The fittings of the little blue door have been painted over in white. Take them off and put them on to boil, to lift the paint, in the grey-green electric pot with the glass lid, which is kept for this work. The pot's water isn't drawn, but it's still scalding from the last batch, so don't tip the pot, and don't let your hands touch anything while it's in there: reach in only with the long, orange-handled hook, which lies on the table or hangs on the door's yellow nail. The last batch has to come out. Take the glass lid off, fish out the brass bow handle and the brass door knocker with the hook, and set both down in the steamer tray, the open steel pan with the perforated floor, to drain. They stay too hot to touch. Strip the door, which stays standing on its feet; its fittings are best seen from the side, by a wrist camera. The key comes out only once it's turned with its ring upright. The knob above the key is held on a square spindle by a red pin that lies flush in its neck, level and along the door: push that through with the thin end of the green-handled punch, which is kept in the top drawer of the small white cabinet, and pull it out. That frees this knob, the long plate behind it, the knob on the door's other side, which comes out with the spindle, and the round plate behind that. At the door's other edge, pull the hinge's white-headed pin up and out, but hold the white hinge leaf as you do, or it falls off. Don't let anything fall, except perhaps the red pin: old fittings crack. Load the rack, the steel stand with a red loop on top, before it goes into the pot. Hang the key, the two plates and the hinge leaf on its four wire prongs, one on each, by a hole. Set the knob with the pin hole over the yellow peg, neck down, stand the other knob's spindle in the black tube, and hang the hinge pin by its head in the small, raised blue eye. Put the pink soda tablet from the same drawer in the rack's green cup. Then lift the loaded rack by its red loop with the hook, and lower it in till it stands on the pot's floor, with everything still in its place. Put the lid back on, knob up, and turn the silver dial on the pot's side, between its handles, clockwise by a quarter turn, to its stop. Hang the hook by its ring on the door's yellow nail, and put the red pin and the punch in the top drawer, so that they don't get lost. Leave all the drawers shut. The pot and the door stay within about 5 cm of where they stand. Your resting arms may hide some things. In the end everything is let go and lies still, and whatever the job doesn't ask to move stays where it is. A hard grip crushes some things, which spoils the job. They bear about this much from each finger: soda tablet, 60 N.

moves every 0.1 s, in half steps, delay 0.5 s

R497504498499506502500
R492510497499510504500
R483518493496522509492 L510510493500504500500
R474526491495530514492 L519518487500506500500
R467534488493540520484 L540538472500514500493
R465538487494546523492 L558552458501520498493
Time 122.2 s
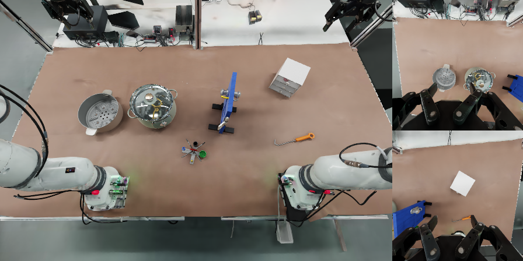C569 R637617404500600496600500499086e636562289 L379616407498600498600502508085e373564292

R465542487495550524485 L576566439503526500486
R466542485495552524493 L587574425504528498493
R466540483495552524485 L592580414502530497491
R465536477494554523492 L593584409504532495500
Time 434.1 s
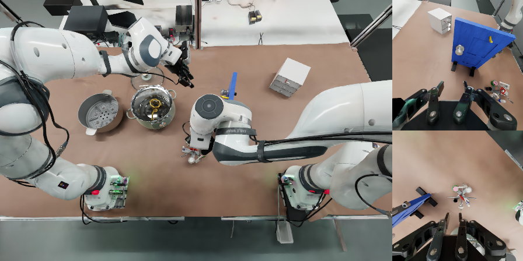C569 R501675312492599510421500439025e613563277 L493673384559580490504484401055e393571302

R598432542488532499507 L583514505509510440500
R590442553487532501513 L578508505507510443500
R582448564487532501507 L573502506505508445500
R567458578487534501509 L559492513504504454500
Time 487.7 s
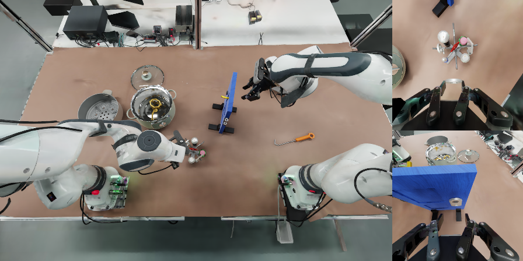C569 R558681374447584510519500598058e632560278 L468704291508600503553498415044e381560262

L518508498
L520502502
L520500502
L520500502
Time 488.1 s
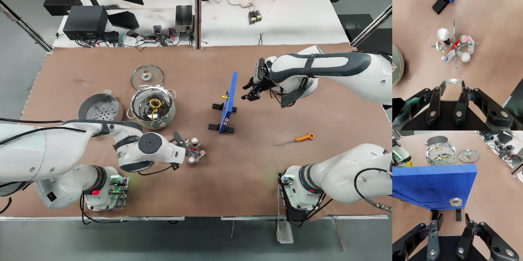C569 R558681374447584510519500598058e632560278 L467706290507600504555499416044e382560263

L520500502
L520500502
L520500502
L519500504
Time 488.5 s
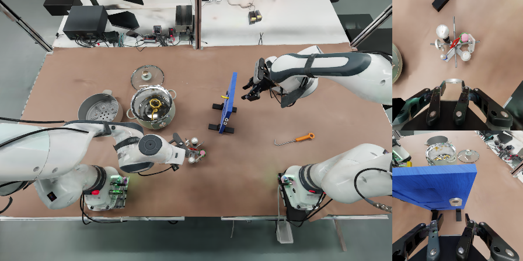C569 R558681374447584510519500598058e632560278 L467707289507600504555499417044e383560263

L518500503
L516500502
L516498502
L514498501
L514498501
L514498501
L514498501
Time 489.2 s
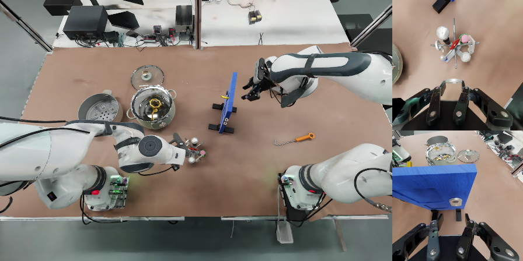C569 R558681374447584510519500598058e632560278 L467708289508600505556500417044e384560263

L514498501
L513498502
L509500501
L504500501
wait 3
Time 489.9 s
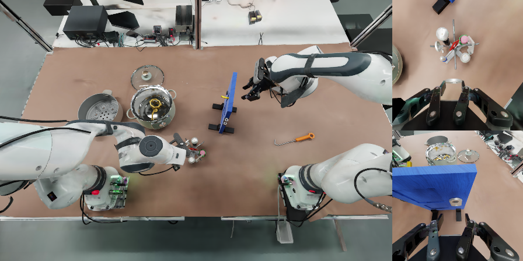C569 R558681374447584510519500598058e632560278 L469707290508600505556500417044e384560264

hold
L503506500498498503490
L504512498
L508516496496496505490
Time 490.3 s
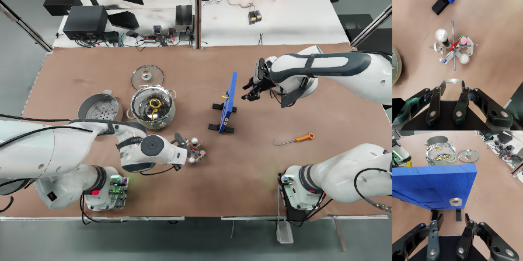C569 R558681374447584510519500598058e632560278 L469707290508600505556499417044e385560265

L509520494496496505490
L511520498496496505490
L512518501
L514514505
L514512508
L514510508
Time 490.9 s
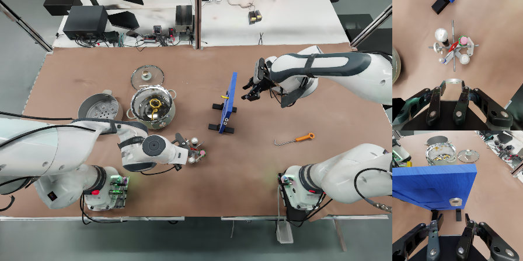C569 R558681374447584510519500598058e632560278 L470709290507600504557499418044e387561266

L513510509
L508508506
L505506504
L500502503
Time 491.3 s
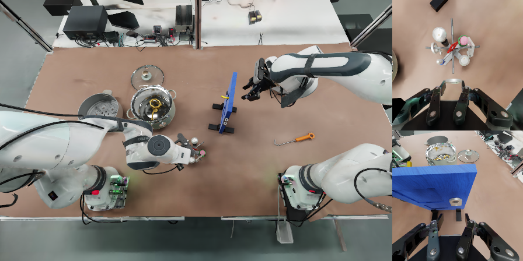C569 R558681374447584510519500598058e632560278 L472711290506600504558500418044e390561270

L500500503
hold
hold
hold
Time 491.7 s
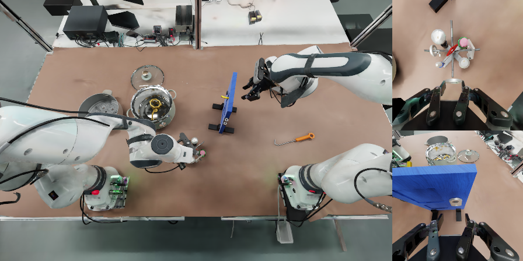C569 R558681374447584510519500598058e632560278 L474712291505600503558500418044e392562272

hold
hold
hold
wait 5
L503504500
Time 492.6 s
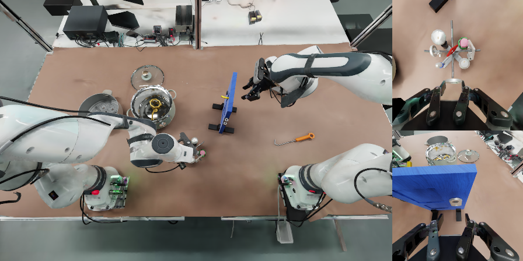C569 R558681374447584510519500598058e632560278 L474712291505600503558499419044e393562272

L508506503
L511508505
L515510506
L518512506
L518514506
L518516506
L516516505
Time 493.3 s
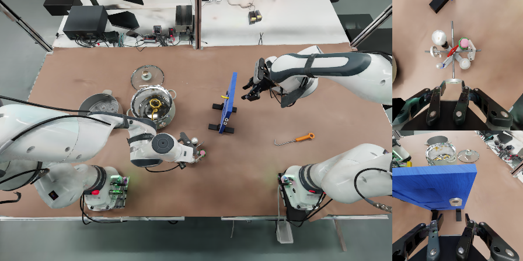C569 R558681374447584510519500598058e632560278 L474712292505600504557500418044e393562273

L516516505
L518516503
L514512501
L511508498
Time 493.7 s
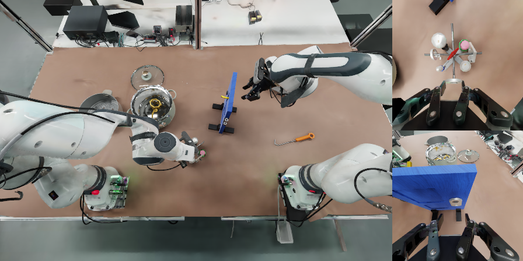C569 R558681374447584510519500598058e632560278 L476714293505600504557500418044e395563275

L507504497
L507500497
L504500498
L504500498
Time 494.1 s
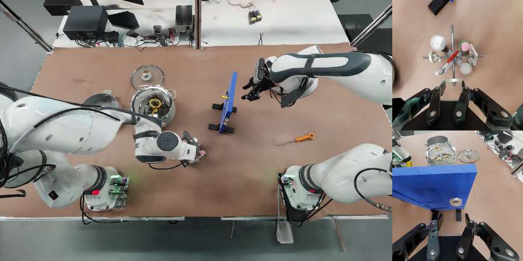C569 R558681374447584510519500598058e632560278 L477716295505600503557500418044e397564278

hold
hold
hold
hold
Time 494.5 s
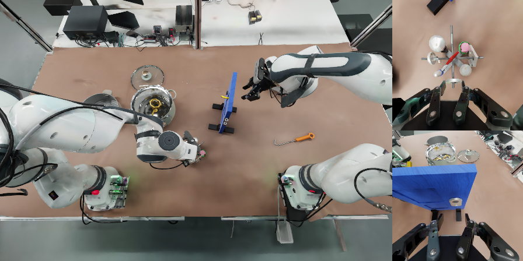C569 R558681374447584510519500598058e632560278 L478716295505600503557500418044e398565279

hold
hold
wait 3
R490508503 L500500500500500500514
R481516506 L500500500500500500509
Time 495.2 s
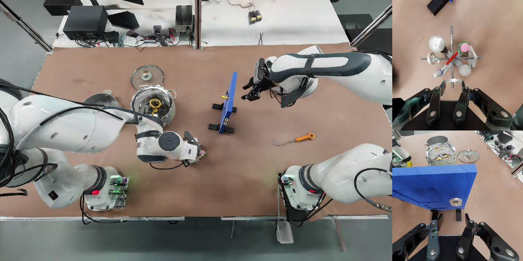C569 R558681374447584510519500598058e632560278 L478716294505600503558499418044e399565279

R469524509500498500500 L497486498500500500509
R459534515 L495472496
R454540519 L492452494
R453542520 L484432491
R458540521 L473408490
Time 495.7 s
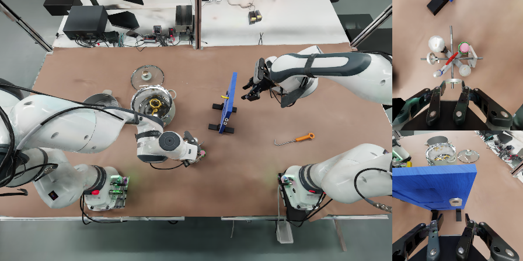C569 R558681374446584510520501598058e631560279 L478716294505600503558499419046e399565279

R463534517 L463392490
R474526516 L461408492
R478522514 L453410500504498498500
R482518512 L443414508505494496500
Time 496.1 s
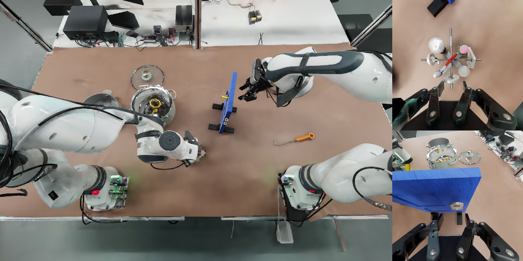C569 R554683375445583509518502598058e629561281 L479715294506600503559499419053e397564277

R482518512 L438420514504494495500
R487516511 L431418524505492494495
R490516510 L429416530505490494495
R493514510 L428416532506488492500
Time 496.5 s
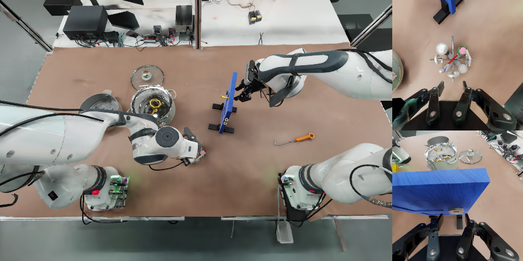C569 R549686376445583508518502598058e625562285 L479702294506600503559499419053e389561269

R494514508 L440436518505492494500
R494514508 L441436517503492492500
R494514508 L440436518503492492500
R494514508 L438430524501490491500
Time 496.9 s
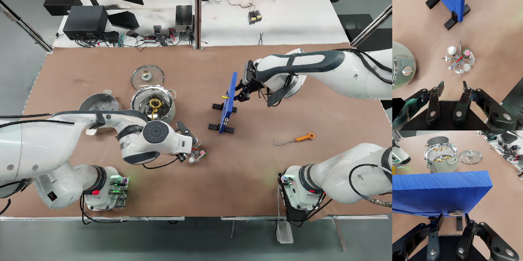C569 R548687376445583508518502598058e624562286 L474691298508599507563501422050e377560259

R494514508 L447442516500492493500e430528427
R494514505 L449446512500494493500e437532427
R495510504 L453454510502496494500
R498506503 L453460513502496494500
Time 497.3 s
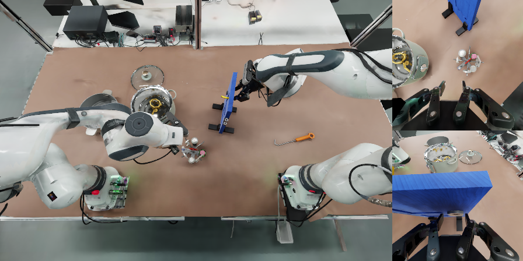C569 R548687376445583508518502598058e624562287 L467681305510599512568502427048e366561251

L456466510502496494500
L461472506
L466480500
L470484498498500496495
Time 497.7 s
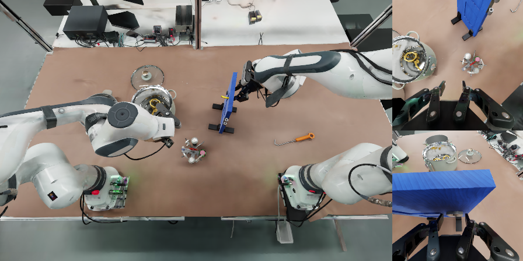C569 R547688377446584509519501598058e623563287 L462672309512598515572501431048e358563245

L471486499497500498495
L471486499497500498500
L471484499497500498500
L471482499500500497500
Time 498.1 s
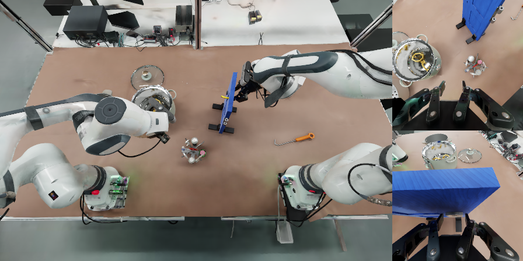C569 R547689377447584509519501598058e622563288 L459667312514597518575502434048e354565240

L474484498
L476488495
L477492494
L479496492
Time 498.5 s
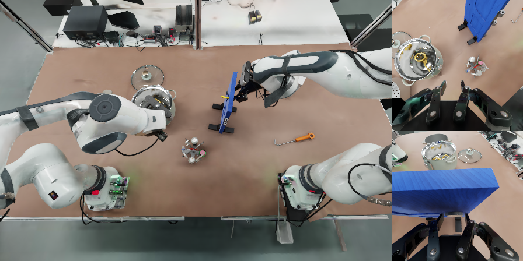C569 R547689377447584510519501598058e622563288 L458665314514597519576501435043e353566239

L479498492
L479498492
L479498492
L483498490
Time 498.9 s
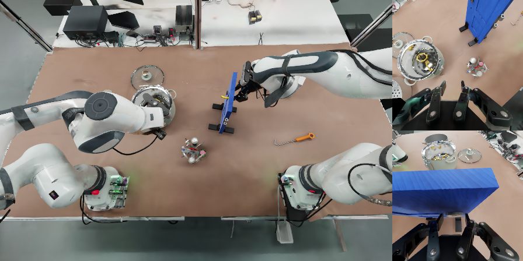C569 R547689377447584510519501598058e622563288 L457663315515597520577501436043e351567237

L489498492
L495500494
L499500494
L502502494
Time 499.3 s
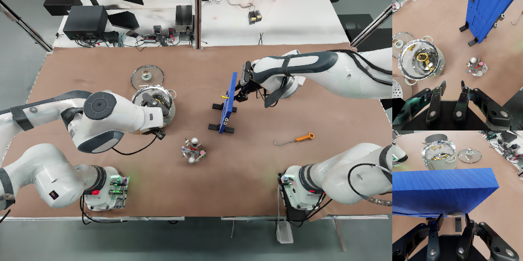C569 R547689377447584510519501598058e622563288 L456663315515597519577501436043e351567237

L504502495
L504502495
L504502495
L504502495
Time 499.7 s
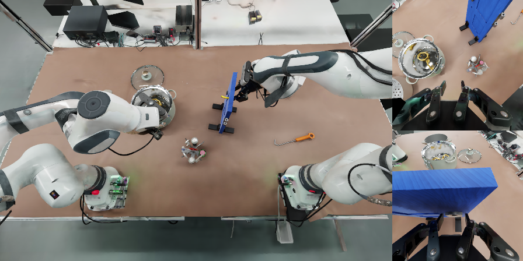C569 R547689377447584510519500598058e622563288 L454663314516597519576500435043e349569234

L504502495
L502502497
hold
hold
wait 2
